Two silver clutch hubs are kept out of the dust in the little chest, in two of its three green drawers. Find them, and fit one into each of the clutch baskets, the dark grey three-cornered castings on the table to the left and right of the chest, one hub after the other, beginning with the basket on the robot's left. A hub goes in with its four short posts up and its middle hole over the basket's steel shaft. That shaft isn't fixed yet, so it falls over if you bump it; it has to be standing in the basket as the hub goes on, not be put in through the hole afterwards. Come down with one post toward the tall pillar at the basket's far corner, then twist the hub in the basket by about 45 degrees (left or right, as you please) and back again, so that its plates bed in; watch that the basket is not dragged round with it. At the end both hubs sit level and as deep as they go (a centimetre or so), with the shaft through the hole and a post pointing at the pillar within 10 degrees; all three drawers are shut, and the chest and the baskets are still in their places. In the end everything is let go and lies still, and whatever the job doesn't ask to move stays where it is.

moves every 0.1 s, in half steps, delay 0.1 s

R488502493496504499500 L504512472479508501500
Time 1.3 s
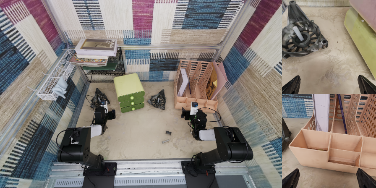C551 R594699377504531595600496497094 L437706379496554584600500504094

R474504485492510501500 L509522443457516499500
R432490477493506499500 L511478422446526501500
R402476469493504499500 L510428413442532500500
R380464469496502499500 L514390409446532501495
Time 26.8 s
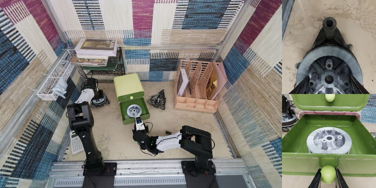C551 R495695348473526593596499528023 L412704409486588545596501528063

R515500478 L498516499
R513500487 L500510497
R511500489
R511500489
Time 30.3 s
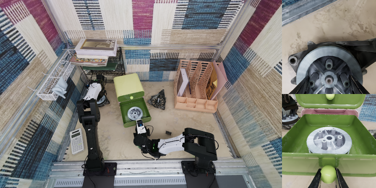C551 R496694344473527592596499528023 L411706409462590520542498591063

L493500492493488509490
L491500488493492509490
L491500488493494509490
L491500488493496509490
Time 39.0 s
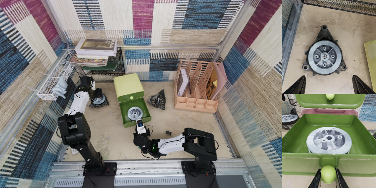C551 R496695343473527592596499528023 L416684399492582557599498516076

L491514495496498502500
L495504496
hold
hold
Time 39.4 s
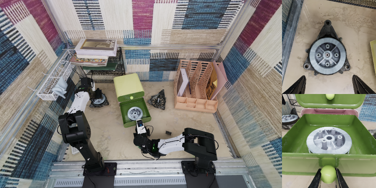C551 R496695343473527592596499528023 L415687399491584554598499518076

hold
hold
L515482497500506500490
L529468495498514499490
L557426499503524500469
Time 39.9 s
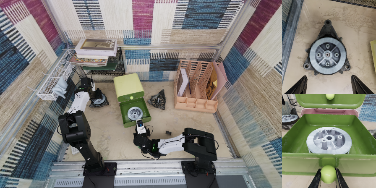C551 R496695343473527592596499528023 L415687398491584553598499518069

L576384507510532500474
L601352521520536501464
L608342524523538500477
L619368533521532499481
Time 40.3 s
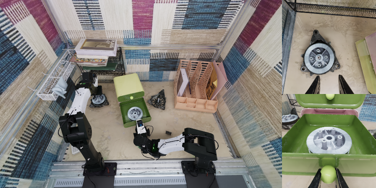C551 R496695343473527593596499528023 L424674402497582558600500506025

L629396543520526501492
L643448554513522500495
L647490565506518499500
L627512562501512498500
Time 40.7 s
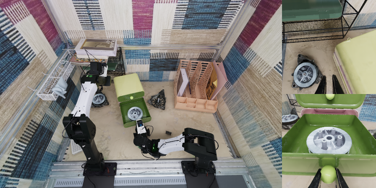C551 R496695343473527593596499528023 L445656410507573569599501489011

L606512556504508498500
L565510534507504498500
L537510521507502498500
L514516508504500498500
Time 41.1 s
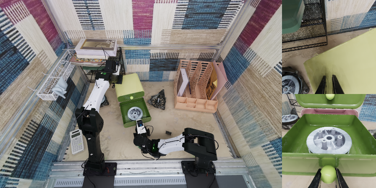C551 R496695343473527593596499528023 L462660418512573568598501482010

L509526502501498498500
L506518499
L505508497
L503508492
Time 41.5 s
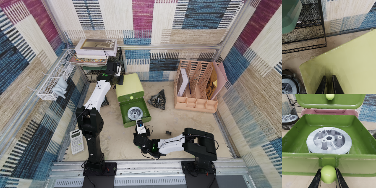C551 R496694344473527593596498528023 L462663419511571570598501482010

L503508490
L503508490
L503508490
L503508490
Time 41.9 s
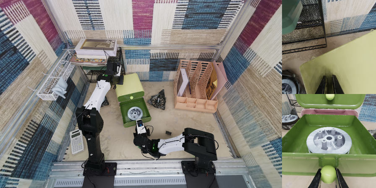C551 R496694344473527593596498528023 L462663420511571570598501483010

L503508490
L503508490
L503508490
L503508490
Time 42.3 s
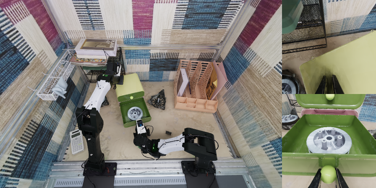C551 R496694344473527593596498528023 L462663420511570570599501483010

L503508492
L503508492
L502508494
L502506494
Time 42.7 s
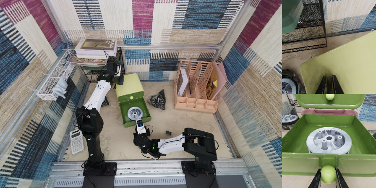C551 R496694344473527593596498528023 L462663419511571570599501484010

L501506496
L501506496
L502504497
L501506498
L501506498
L501504498
L501504498
L501504498
L501504498
L501504498
R509514492497500495521 L501504498
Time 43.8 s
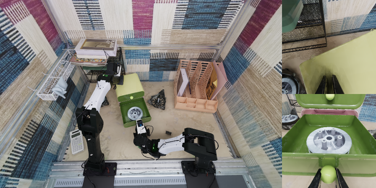C551 R496694344473527593596498528023 L462663419511571570599501484010

R518526484493502489521 L501504498
R530514462479498475517 L501504498
R532494444465492470500 L501504498
R508436451448480472506
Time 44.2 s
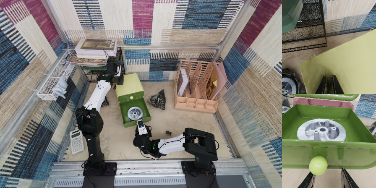C551 R502699342480534592596490525044 L462663419511571570599501484010

R480394464435470479505
R459402488439452480508
R459438501449434477506
R469490501455420470508
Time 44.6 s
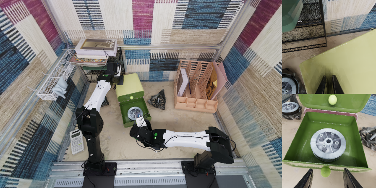C551 R498679343473554580593493536053 L462663419511571570599501484010

R466504498461412469506
R460496496466408476508
R457496496468406480505
R461504495466406478507
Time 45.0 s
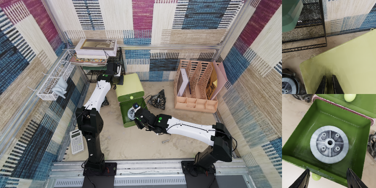C551 R498679349463572558577489563062 L462663419511571570599501484010

R465508493465406477505
R467502494468408480508
R471500492468410482505
R470506499470418486505
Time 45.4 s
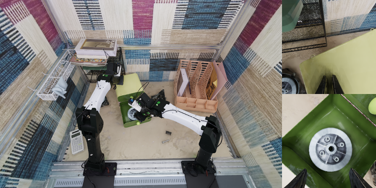C551 R496680357459585533550491586071 L462663419511571570599501484010

R467514507473424489500
R465522508480444497500
R465522508486460502500
R473510489489472507500
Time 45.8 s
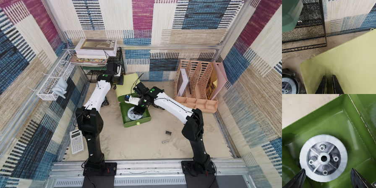C551 R493684365461591514526497596075 L462663419511571570599501484010

R472492483494478511500
R475484477496482512500
R473482479496484512500
R474482482496486515500
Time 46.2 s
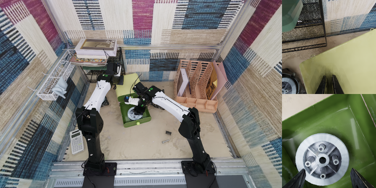C551 R493687365462592510521498598075 L462663419511571570599501484010

R471480482496486515500
R474484485497488513500
R479486491499492512500
R487492494499496507500
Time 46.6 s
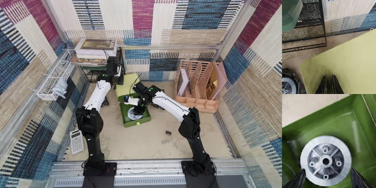C551 R491685364459591507517500598075 L462663419511571570599501483010

R491494498
R496496499
R497496500
hold
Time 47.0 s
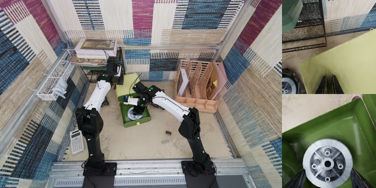C551 R490685364456590506516501599075 L462663419511571570599501483010

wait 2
R490514503505498504500
R482530506511498509500
R492550497505498504500
R506548489501498498500
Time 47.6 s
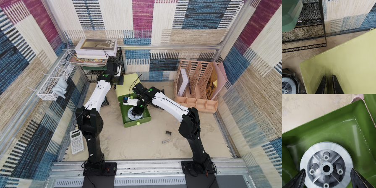C551 R489689364455589506515501599075 L462663419511571570599501483010

R505514497
R504496501
R507496498
R508498496
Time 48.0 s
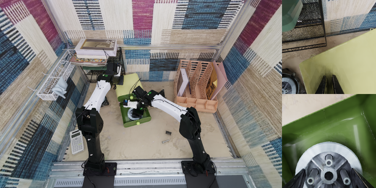C551 R489693363455589506515501599075 L463663419511571570599501483010

R509498495
R509498495
R508498496
R507498498
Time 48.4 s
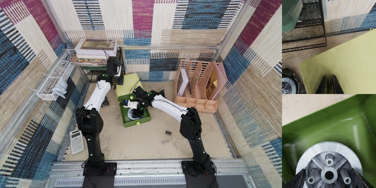C551 R489693363454589507514500599075 L463663419511571570599501483010

R506498499
R506498499
R503498500
hold
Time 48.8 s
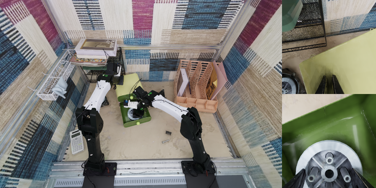C551 R489693363455589507515499599075 L463663419511571570599501483010

hold
hold
hold
hold
R500498500499500502460
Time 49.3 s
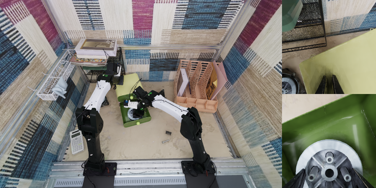C551 R490693363455589507515499599075 L463663419511571570599501483010

R500498500499500502460
R498496499499500502460
R498496499499500502460
R504486495494500498460
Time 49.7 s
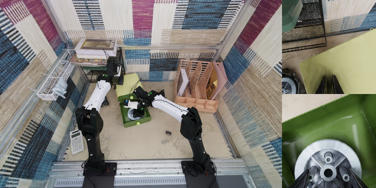C551 R490693363456589507515499599063 L463663419511571570599501483010

R506476492492500494490
R508442493491506495490
R502412504496512502490
R489378520506528512490
